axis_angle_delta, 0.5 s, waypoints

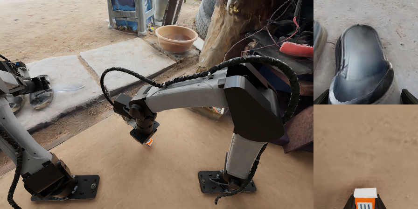R 163 18 28, 4 -1 -100, 76 -65 4, 24. L 467 590 44, 75 23 -63, 35 -93 7, 89. Camera -93 8 541, 65 -7 -75, -4 -100 5

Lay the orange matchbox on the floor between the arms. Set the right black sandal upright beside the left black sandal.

right position: -0.8 -0.2 -1.4; rotation: -0.17 0.99 -0.01 2.7; gripper: 1.8
left position: 1.2 0.0 -0.2; rotation: 0.21 -0.66 -0.72 3.4; gripper: 8.4
